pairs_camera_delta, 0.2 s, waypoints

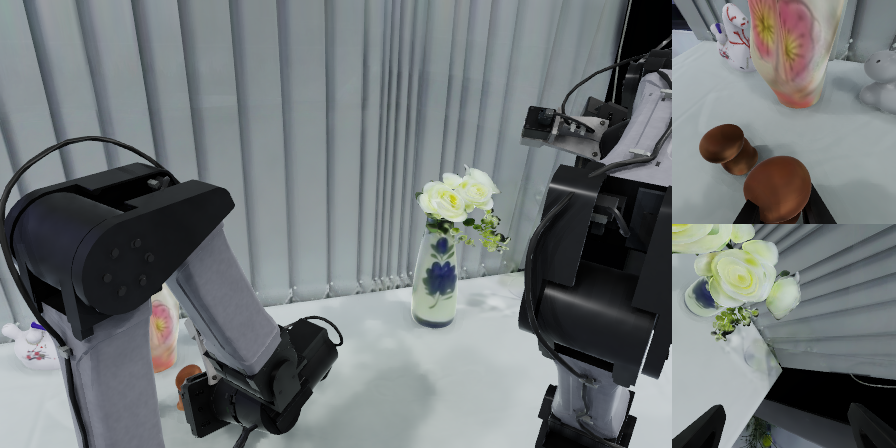R 310 -73 715, -20 14 97, 30 -93 20, 90. L -191 222 729, -69 12 72, 70 -16 69, 25. Camera 560, 0 -90 -43

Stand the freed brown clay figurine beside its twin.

R: position x=+0 y=+0 z=+0 rotation rx=+0.0 ry=+0.1 rz=+0.0 grip=+1 | L: position x=-6 y=-10 z=+6 rotation rx=+8.3 ry=-2.9 rz=-3.3 grip=-7
